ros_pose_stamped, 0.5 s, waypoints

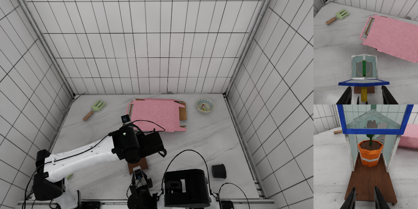R 157 41 66, 92 34 -20, 34 -94 -1, 26. L 221 46 274, 69 20 -70, 31 -95 4, 44. Camera -130 -64 898, 66 1 -75, 0 -100 -1
right_pose: {position: {x: 0.1570, y: 0.0413, z: 0.0656}, orientation: {x: -0.763, y: -0.133, z: -0.623, w: 0.112}}
right_gripper: {position: 0.0260}
left_pose: {position: {x: 0.2206, y: 0.0457, z: 0.2741}, orientation: {x: -0.909, y: -0.154, z: -0.385, w: 0.044}}
left_gripper: {position: 0.0442}

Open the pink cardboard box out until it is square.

right_pose: {position: {x: 0.1525, y: 0.0298, z: 0.0683}, orientation: {x: -0.761, y: -0.122, z: -0.629, w: 0.098}}
right_gripper: {position: 0.0263}
left_pose: {position: {x: 0.2168, y: 0.0518, z: 0.2703}, orientation: {x: -0.914, y: -0.144, z: -0.375, w: 0.059}}
left_gripper: {position: 0.0453}
